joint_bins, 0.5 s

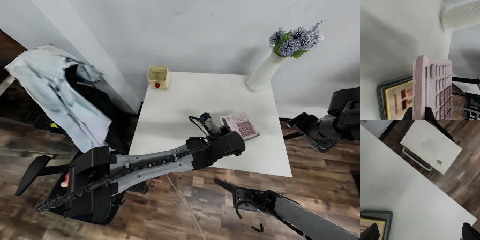R joints -16 82 67 -59 12 32, 278 -429 148, 20 -28 -94, -77 -63 3, 88. L joints -67 110 75 -3 -27 -90, 272 -141 134, 69 -46 -55, 25 -57 79, 15. Camera 97 12 614, 38 10 -92, 12 -99 -6

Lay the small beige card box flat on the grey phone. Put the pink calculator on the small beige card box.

113 134 143 119 120 112 242 118 165 179 107 116 114 0
